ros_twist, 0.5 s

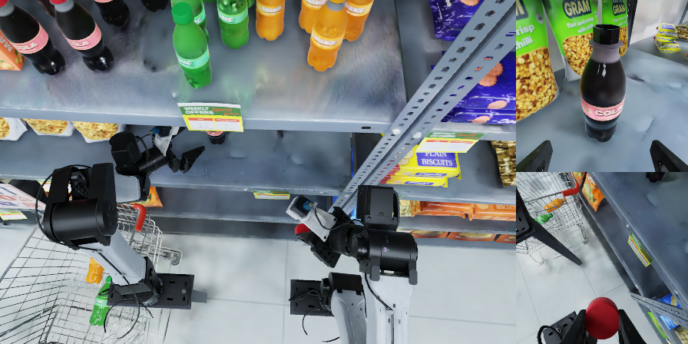R 127 -138 196, 27 56 -78, 87 -49 -6, 29. L 390 158 89, 65 -72 -22, -74 -67 3, 86. Camera -29 -44 910, 37 2 -93, 4 -100 0

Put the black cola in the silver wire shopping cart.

right_twist: {linear: {x: 0.000, y: 0.000, z: -0.001}, angular: {x: 0.00, y: 0.00, z: 0.00}}
right_gripper: {position: 0.016}
left_twist: {linear: {x: 0.002, y: 0.002, z: 0.000}, angular: {x: 0.00, y: 0.01, z: 0.00}}
left_gripper: {position: 0.086}
